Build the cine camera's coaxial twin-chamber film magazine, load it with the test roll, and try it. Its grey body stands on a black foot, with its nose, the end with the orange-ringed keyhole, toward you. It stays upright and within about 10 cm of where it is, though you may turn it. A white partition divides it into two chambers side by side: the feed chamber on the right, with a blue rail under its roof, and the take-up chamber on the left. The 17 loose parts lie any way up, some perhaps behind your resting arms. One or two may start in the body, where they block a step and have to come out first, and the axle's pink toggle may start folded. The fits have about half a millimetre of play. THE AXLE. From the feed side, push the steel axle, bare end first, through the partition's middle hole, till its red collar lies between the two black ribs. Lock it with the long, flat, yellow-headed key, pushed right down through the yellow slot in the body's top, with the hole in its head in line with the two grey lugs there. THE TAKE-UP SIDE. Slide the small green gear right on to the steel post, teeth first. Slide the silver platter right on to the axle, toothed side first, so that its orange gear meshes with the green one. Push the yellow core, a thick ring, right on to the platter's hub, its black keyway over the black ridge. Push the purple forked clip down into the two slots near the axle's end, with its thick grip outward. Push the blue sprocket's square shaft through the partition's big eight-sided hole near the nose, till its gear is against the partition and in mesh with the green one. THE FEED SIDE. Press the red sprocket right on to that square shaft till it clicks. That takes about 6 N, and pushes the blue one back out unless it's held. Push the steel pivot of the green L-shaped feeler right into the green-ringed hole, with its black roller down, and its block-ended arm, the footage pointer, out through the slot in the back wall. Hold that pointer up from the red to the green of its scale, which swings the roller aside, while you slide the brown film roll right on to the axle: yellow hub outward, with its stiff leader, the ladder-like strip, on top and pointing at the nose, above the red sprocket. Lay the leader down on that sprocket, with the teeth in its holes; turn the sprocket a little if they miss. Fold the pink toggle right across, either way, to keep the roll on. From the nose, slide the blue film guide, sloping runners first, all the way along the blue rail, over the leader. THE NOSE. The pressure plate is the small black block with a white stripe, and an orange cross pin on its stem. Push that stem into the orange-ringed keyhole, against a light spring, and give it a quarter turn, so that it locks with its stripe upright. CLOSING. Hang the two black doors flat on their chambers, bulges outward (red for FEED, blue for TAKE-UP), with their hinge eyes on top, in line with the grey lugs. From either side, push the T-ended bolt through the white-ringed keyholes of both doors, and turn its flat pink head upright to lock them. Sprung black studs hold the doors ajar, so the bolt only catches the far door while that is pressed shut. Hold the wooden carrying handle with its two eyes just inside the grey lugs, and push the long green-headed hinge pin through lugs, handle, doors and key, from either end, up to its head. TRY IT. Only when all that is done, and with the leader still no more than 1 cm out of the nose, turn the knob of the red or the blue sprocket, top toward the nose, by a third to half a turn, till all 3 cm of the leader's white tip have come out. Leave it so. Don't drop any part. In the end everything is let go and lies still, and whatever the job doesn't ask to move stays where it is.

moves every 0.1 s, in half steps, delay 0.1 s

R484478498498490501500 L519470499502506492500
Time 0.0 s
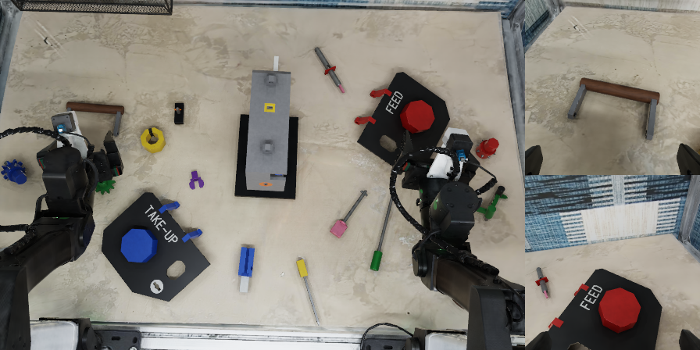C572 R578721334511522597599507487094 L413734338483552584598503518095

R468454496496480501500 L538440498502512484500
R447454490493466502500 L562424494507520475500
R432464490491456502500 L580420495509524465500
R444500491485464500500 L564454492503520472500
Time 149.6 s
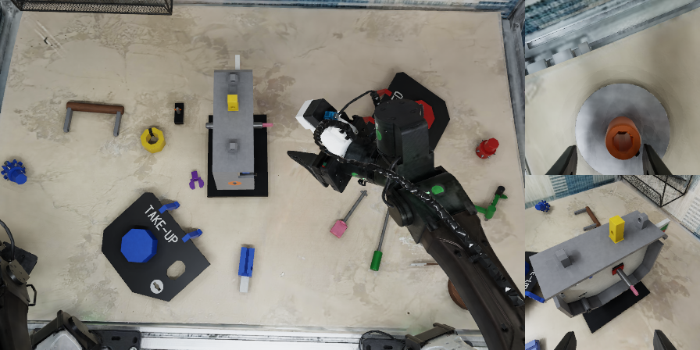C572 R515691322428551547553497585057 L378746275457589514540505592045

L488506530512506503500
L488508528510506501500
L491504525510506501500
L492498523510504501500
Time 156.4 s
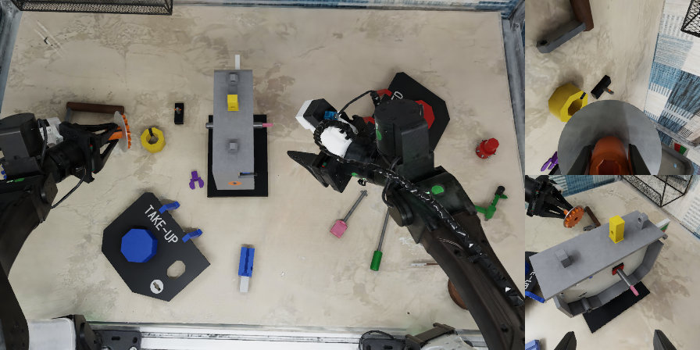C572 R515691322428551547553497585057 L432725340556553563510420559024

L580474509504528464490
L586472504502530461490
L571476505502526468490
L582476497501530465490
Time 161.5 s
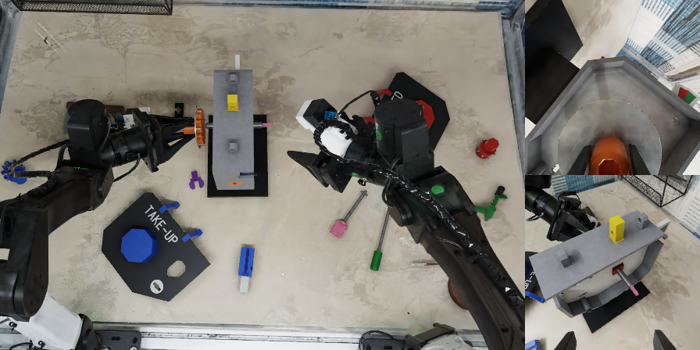C572 R515691322428551547553497585057 L467721340588526540495422562024

L503498503
L505496503
L503498503
L501496504
L499496504
L499496504
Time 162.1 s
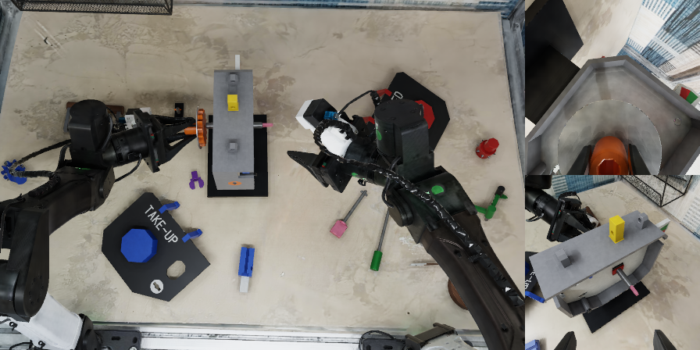C572 R515691322428551547553497585057 L467721340588526540495422562024

L505496505
L509496505
L514496504
L516496502
L514496502
L512496501
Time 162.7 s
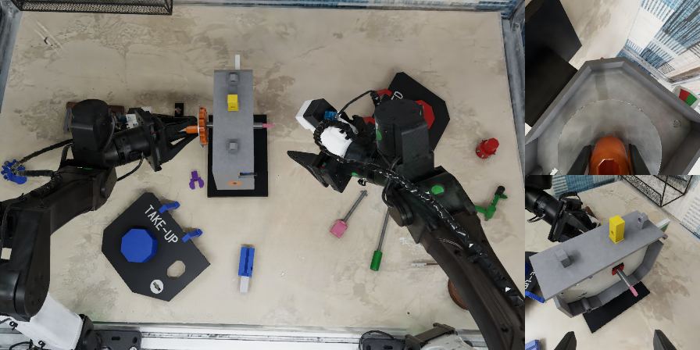C572 R515691322428551547553497585057 L468721340587527541495422562024

L513496499
L513496499
L513496499
L513496499
L513496499
L511496497
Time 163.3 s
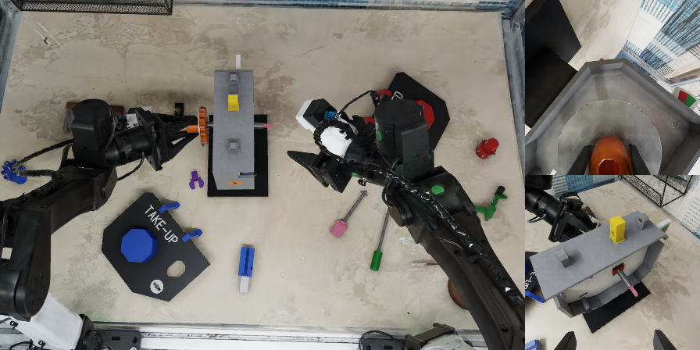C572 R515691322428551547553497585057 L468721341587526541494422562024

L509496496
L505496495
L505496495
L503498495
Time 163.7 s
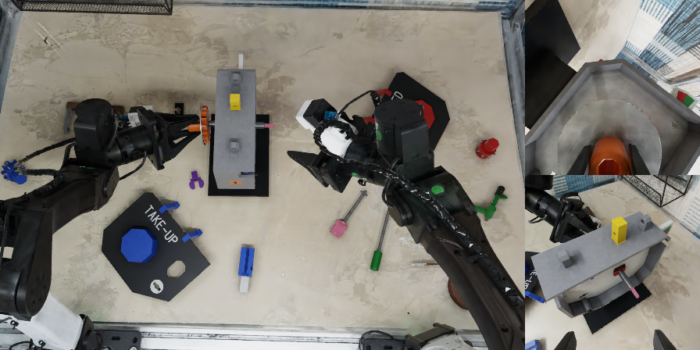C572 R515691322428551547553497585057 L469721341587527542495421562024

L503498495
L503498495
L503498495
L503498495
L503498495
L503498495
L503498495
L503498495
L503498497
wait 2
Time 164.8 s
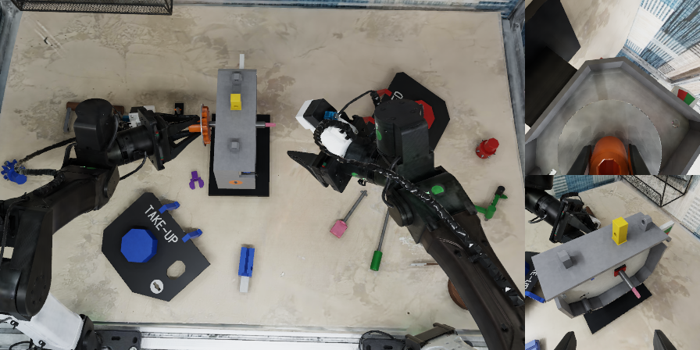C572 R515691322428551547553497585057 L469721341587526541495421562024

hold
L496498499
L489500501
L483500502
L479500501
L472502503
L472504503
L474508503
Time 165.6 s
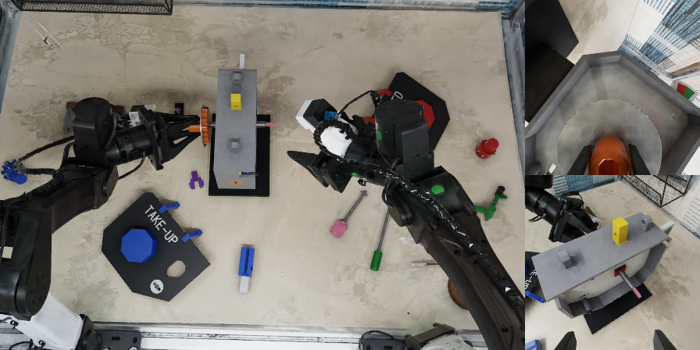C572 R515691322428551547553497585057 L469720340589525539496421561024

L476508506498494501490
L475508508497492503490
L475508508497492503490
L475510510497492503490
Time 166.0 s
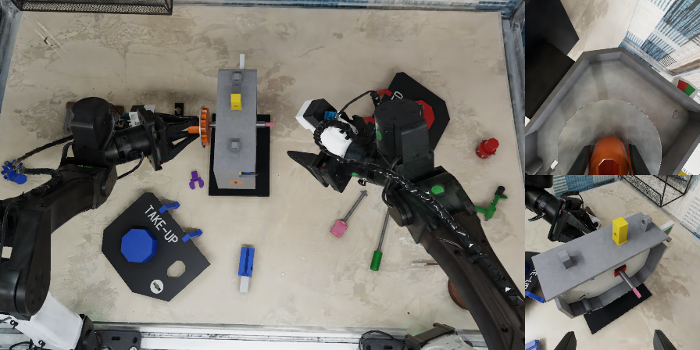C572 R515691322428551547553497585057 L469720339590524537496420560024

L477508508497492503490
L478508511497490503490
L482508512499490504490
L487506509499492502490
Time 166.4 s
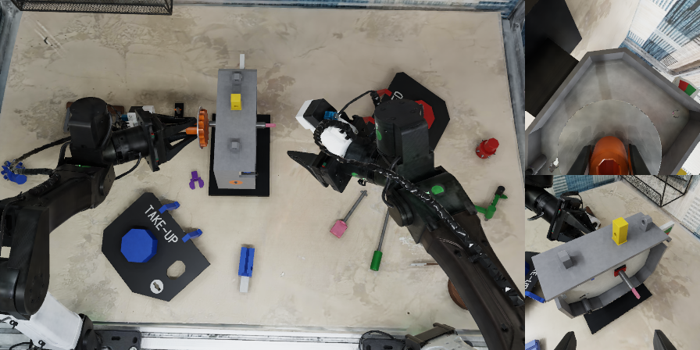C572 R515691322428551547553497585057 L468720339590524537496421561024

L492504508499492502490
L494504507499494502490
L495504505
L498502501
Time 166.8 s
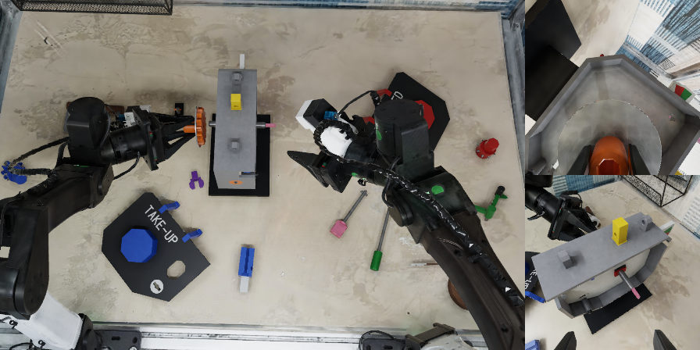C572 R515691322428551547553497585057 L467721340588525539496421561024

hold
hold
hold
hold
